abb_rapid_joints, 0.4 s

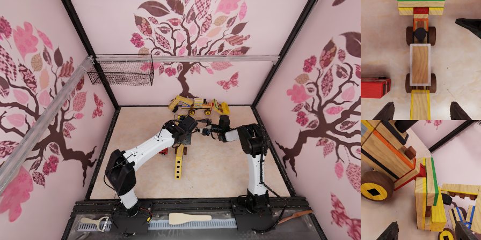R joints 11 131 69 46 -58 -69, 480 -69 87, 34 93 -15, 59 -8 80, 59. L joints -45 99 88 -55 -18 -35, 319 48 184, 49 -6 -87, -13 -99 -1, 58. Camera -123 63 887, 63 -1 -77, -2 -100 0
T_ROB_R: MoveAbsJ [11.1,131.3,68.9,45.5,-57.9,-68.9], vmax, fine, tool0;
T_ROB_R: g_MoveTo 58.7;
T_ROB_L: MoveAbsJ [-45.4,98.7,87.9,-55.2,-18.0,-34.9], vmax, fine, tool0;
T_ROB_L: g_MoveTo 58.4;

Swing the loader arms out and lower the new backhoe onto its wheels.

Stop;
